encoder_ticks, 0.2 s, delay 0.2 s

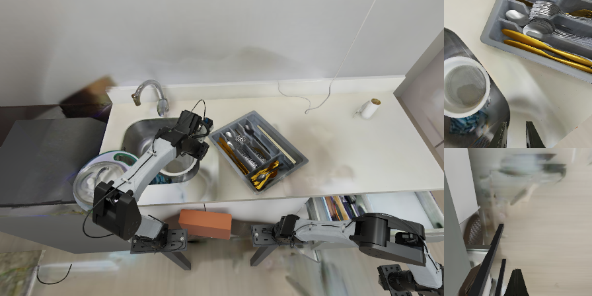R joints -117 128 83 -45 -1 -27, -178 -588 142, 2 -2 -100, -100 0 -2, 0. L joints -28 80 68 -50 4 7, 295 55 366, 39 -30 -87, -60 -80 0, 20. Camera -196 -1 1122, 55 -3 -84, -5 -100 0
717,3500,2989,1541,2031,1737,0,1724,2954,2826,1483,2099,2129,20

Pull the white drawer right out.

719,3513,2980,1545,2049,1738,0,1765,2917,2798,1473,2111,2153,21
